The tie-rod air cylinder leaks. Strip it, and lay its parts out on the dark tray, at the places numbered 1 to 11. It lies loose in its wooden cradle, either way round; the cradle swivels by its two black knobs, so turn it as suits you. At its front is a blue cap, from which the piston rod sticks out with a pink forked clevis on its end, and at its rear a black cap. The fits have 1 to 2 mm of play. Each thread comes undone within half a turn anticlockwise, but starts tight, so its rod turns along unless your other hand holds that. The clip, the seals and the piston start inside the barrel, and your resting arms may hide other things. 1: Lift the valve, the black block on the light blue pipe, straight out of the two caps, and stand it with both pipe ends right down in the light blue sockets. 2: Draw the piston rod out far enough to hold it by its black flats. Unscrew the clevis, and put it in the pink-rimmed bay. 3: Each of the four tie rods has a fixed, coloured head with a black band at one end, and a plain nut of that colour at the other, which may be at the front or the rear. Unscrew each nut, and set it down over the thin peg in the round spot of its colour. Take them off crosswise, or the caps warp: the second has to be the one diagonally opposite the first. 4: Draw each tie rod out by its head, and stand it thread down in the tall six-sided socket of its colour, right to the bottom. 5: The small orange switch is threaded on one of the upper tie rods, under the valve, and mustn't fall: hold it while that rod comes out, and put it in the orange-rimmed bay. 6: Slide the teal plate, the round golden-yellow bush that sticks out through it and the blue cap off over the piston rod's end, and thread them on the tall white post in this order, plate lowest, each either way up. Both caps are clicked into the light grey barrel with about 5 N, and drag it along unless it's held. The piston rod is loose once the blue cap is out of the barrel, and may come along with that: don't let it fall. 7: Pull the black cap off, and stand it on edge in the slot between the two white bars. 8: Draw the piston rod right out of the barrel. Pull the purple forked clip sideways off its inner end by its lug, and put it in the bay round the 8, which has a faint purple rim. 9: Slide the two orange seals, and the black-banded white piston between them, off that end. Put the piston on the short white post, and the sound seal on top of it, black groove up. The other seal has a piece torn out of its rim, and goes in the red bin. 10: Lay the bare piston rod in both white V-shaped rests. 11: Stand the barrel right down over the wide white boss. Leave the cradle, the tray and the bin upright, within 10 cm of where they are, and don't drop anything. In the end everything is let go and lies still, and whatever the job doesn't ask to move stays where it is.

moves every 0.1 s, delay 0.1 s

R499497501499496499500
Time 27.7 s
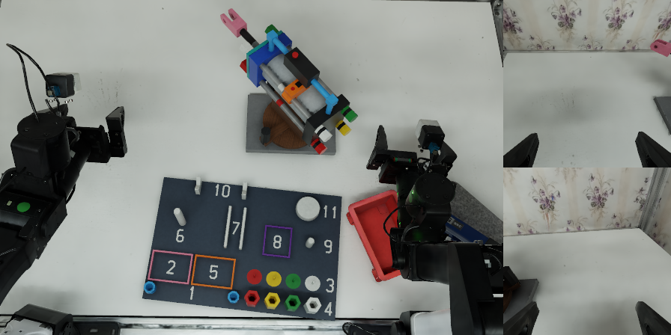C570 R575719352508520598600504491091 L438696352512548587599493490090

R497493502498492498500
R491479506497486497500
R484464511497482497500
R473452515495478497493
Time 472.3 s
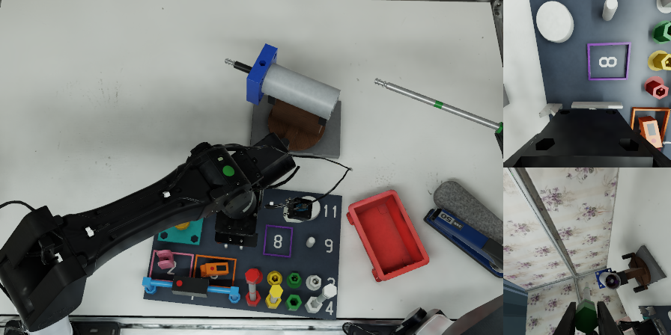C570 R602685338451518585490596474018 L502725314516599506487508401079

L487506488493500505490
L487505488493500505490
L486503488493500505490
L486503488493500505490
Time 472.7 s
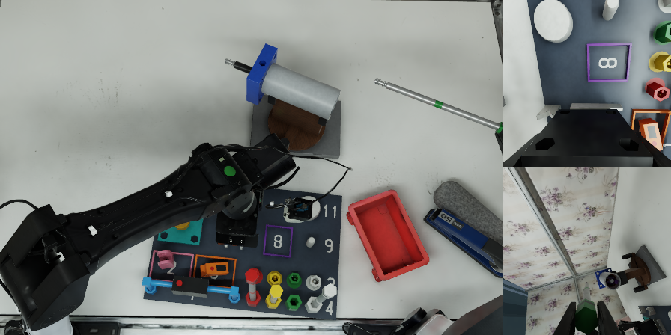C570 R602685338451518585490596474018 L503726314515599505487507401079

L486503488493500505490
L487503489494500505490
L488502490495501505490
L491501492496501504490
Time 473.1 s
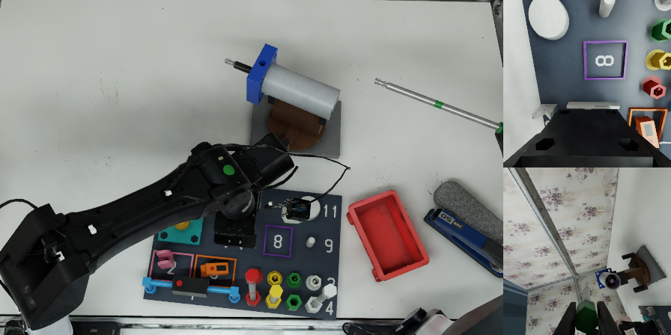C570 R602685338451518585490596474018 L501726313514599503488504401079

L494501495498501503490
L497500498
hold
hold
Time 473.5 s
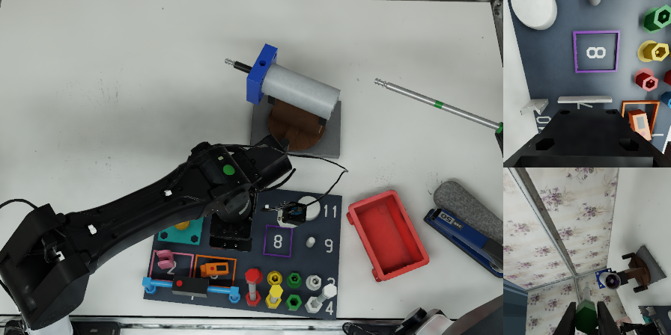C570 R602685338451518585490596474018 L499726311511599500488501401079

hold
L501500501
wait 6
L500503503501499500490
L500507505502498501490
L499509504
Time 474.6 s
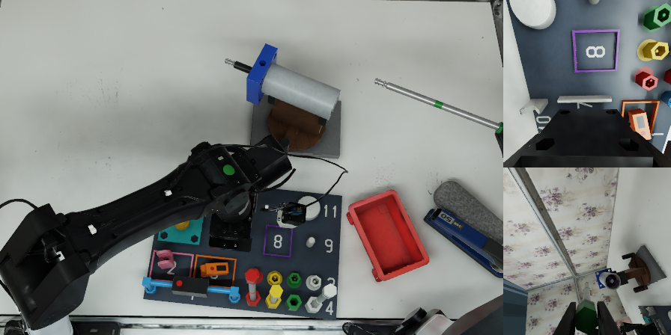C570 R602685338451518585490596474018 L499727311511599500487501401079

L499510503
L499509502
L500508502
L501506502
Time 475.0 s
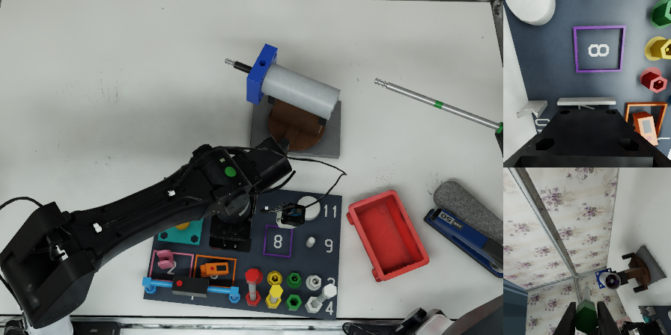C570 R602685338451518585490596474018 L499729312510600501487502401079

L501504502
L502502501
L504502499
L505502499
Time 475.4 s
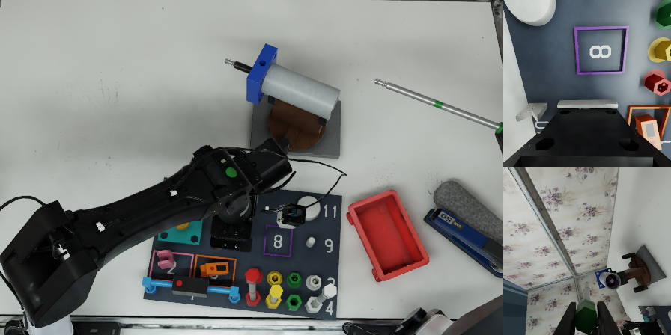C570 R602685338451518585490596474018 L499730312510600501487502401079

L506502500
L505501501
L505499501
L504497501501499498490
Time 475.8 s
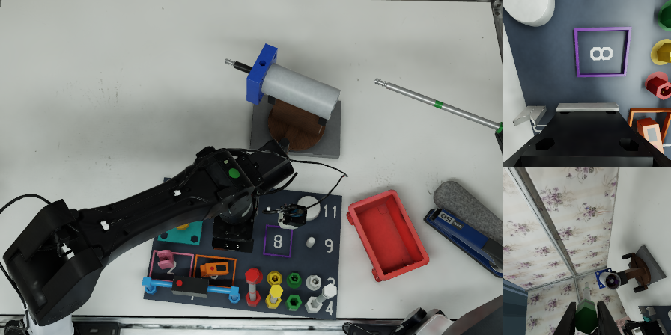C570 R602685338451518585490596474018 L500732312509600501488502401079

L503496502501499496490
L502497502500499495490
L501497500500499494490
L502496499500500493490
